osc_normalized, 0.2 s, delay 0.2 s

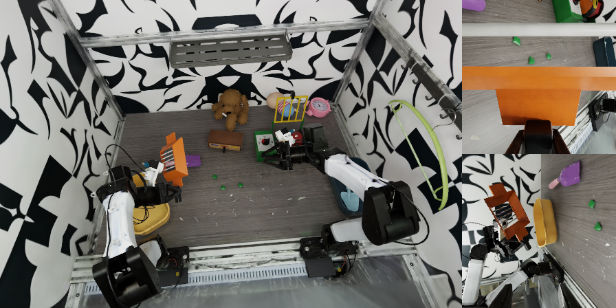R 274 -95 218, 15 95 -29, 0 -29 -96, 39. L 190 230 174, 35 -72 -60, -22 -69 69, 20. Camera -181 50 940, 56 -3 -83, -8 -100 -2

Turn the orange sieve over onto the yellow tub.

[-0.068, 0.045, -0.016, 0.078, 0.041, 0.038, 0.04, 0.020, -0.084, 0.023, -0.086, 0.002, 0.083, 1.00]
